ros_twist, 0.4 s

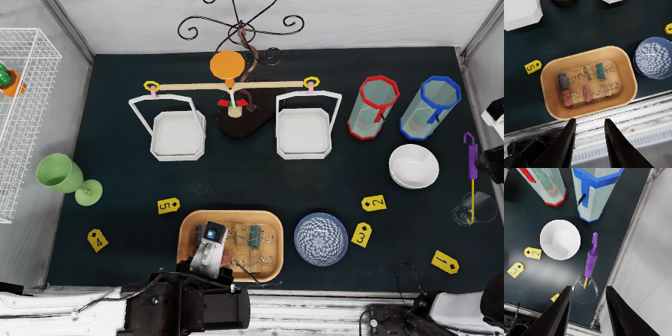R 311 -442 194, 37 8 -92, 36 -93 6, 44. L 93 120 168, 48 -13 -87, -27 -96 0, 36. Camera 9 0 876, 39 7 -92, 2 -100 -7

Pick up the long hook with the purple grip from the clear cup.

right_twist: {linear: {x: 0.005, y: -0.002, z: -0.012}, angular: {x: 0.11, y: -0.02, z: -0.11}}
right_gripper: {position: 0.045}
left_twist: {linear: {x: 0.000, y: 0.000, z: 0.000}, angular: {x: 0.00, y: 0.00, z: 0.00}}
left_gripper: {position: 0.036}
